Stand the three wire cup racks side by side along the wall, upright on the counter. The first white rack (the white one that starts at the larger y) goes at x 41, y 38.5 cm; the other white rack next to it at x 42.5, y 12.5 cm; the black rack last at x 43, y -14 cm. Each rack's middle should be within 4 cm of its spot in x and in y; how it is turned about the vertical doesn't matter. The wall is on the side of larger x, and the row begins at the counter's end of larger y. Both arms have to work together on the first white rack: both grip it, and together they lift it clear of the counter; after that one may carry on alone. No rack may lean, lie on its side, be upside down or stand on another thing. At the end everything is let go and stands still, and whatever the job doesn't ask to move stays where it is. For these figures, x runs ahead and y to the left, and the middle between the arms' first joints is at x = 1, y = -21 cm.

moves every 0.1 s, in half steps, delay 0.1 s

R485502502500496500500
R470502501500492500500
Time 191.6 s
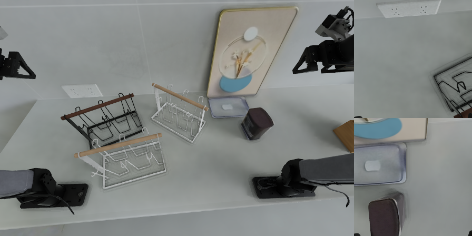C554 R606570347497589546600502504092 L382568336499589546600499504092

R435506503500482500500
R410508504500476500500
R383508506502470499500
R370508507503468498500
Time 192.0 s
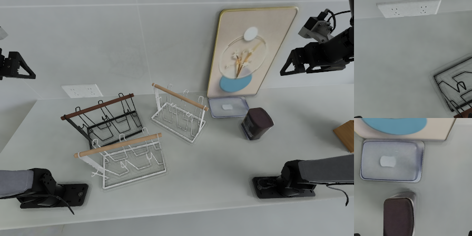C554 R593572347489589544598503518092 L382568336499589546600499504092

R364508510505468497495
R362512514503470498495
R362516518502472496493
R362514521503472498495
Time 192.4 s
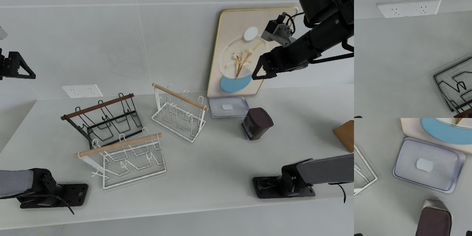C554 R568574347479589540591502542087 L382568336499589546600499504092

R358504523508470498493
R357492526512470500495
R355490525513470502493
R354494523511468503495
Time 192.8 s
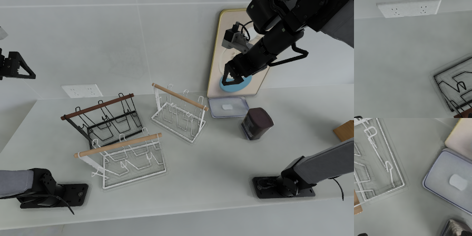C554 R544578348473590533579502561079 L382568336499589546600499504092

R353496521511466503492
R350498521511464503495
R360498517511466503493
R372500515508466502495
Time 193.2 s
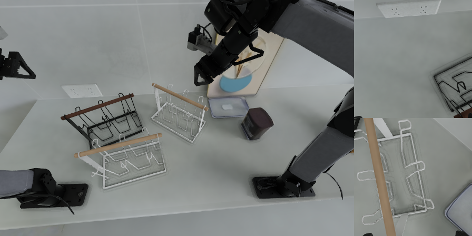C554 R519581350467590529566500575070 L382568336499589546600499504092

R406498509506474503500
R435498503505478501500
R468498493502486499500
R483494491500490500500
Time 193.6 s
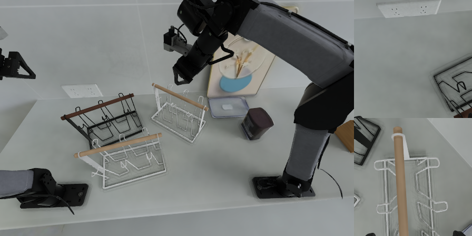C554 R504582353462588529557498582066 L382568336499589546600499504092

R494496490497494499500
R497500490497494499500
R497500490497494499500
R497500490497494499500
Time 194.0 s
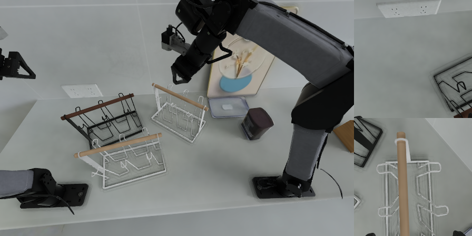C554 R503581353461588529556497583066 L382568336499589546600499504092

R495500491
R496500493
R497502495
R498504497
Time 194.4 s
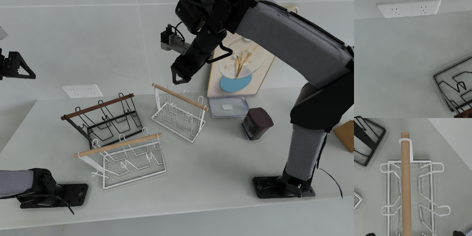C554 R503581352461588528554498584066 L382568336499589546600499504092

hold
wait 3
R492512502
R483524503499500498500
R475550505497498495500
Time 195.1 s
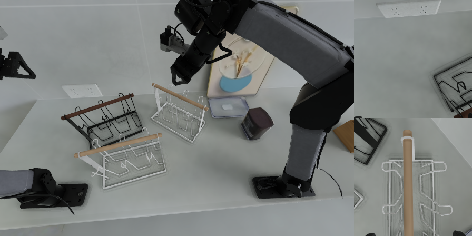C554 R503581351461588527553498585066 L382568336499589546600499504092

R468576509494498494500
R470592515
R473596518
R474582520
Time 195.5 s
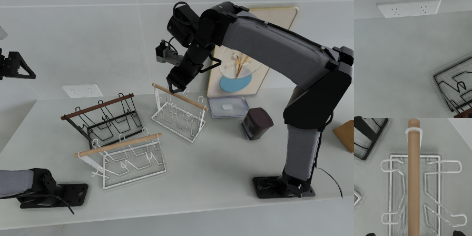C554 R500592351465591522552499586066 L382568336499589546600499504092

R473564521506500506500
R474540520508500509481
R478530518507500508481
R485520514506500506490
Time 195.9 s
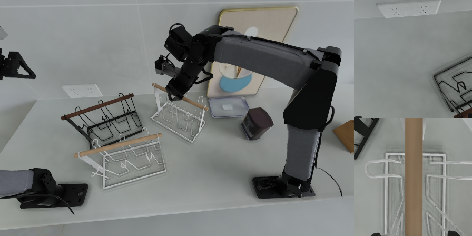C554 R498603352466591522552499586053 L382568336499589546600499504092

R488512512505500504500
R493512509
R496512505
R498512504
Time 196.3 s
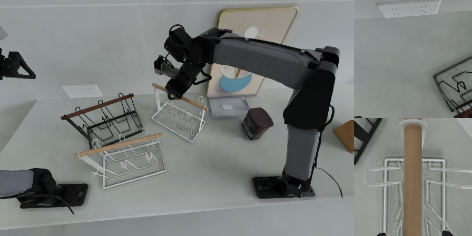C554 R497603353464590523552499586048 L382568336499589546600499504092

R498514504
R498512504
R499506503
hold
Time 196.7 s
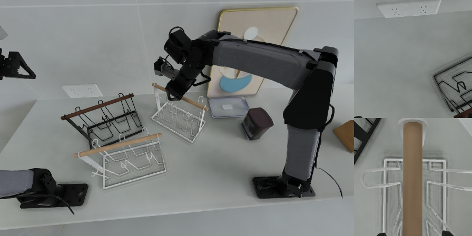C554 R496605354464590523552499586048 L382568336499589546600499504092

hold
hold
hold
hold
R503500501500502500460
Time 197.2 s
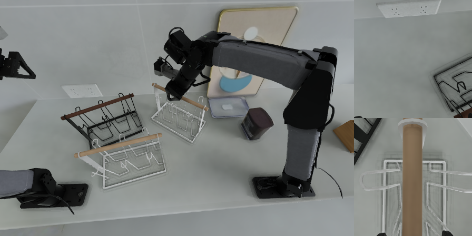C554 R496605354463590524551499586048 L382568336499589546600499504092

R502500499500502500460
R500498500500500500472
R503498501500502500486
R503498501500502500486
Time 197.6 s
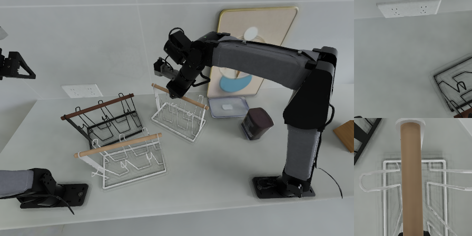C554 R496605354463590523551499586014 L382568336499589546600499504092

R503498501500502500486
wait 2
R502490499
R502484499
R502464499
R502446499
R500426500
R497412502
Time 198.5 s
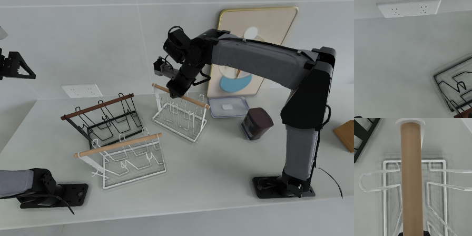C554 R496603353465591522551499586014 L382568336499589546600499504092

R498418501503500505490
R502434499
R504460495
R504474495
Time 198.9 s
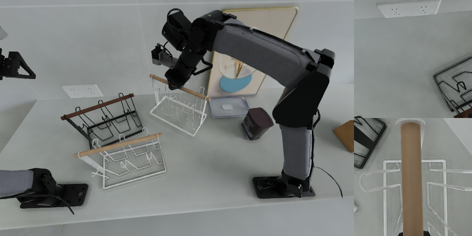C554 R496594354464590523551499586014 L382568336499589546600499504092

R502480499
R498474501
R495470503506500506490
R494468506507500508490
